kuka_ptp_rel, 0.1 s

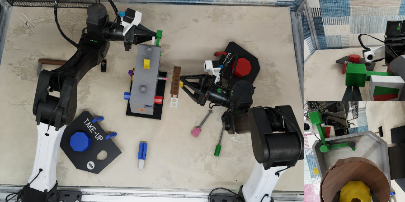R joints 6 116 38 76 -62 96, 376 -111 129, 36 93 -3, -15 3 -99, 36. L joints -16 148 112 35 81 1, 514 -10 174, -11 -99 0, -99 11 -1, 0. Camera 33 -11 1002, 30 0 -95, 3 -100 1

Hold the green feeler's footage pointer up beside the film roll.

R: PTP_REL {A1 0.34, A2 -2.27, A3 0.43, A4 -5.17, A5 0.47, A6 -2.81}
R: GRIP(0.0)
